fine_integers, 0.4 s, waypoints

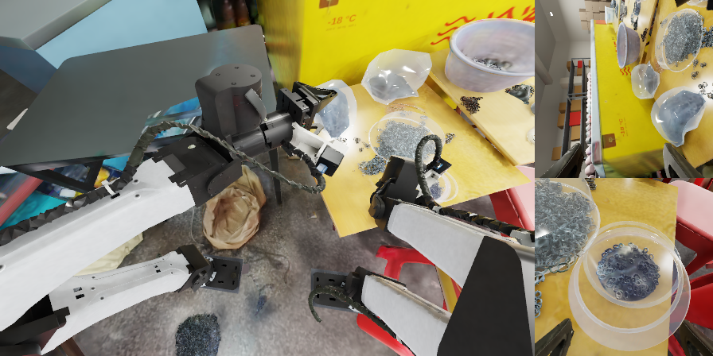R 267 -364 51, 41 -70 -58, -80 -58 14, 93. L 308 -83 301, 60 -77 -22, -14 16 -98, 69. Camera 44 -36 548, 43 15 -89, 12 -99 -11
26677,-36432,5064,21855,-10186,10181,9277,30801,-8318,30055,-7232,20565,-16595,6854

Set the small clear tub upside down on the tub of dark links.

26639,-36794,5090,21821,-10219,10207,9320,30797,-8317,30060,-7234,20557,-16586,6910
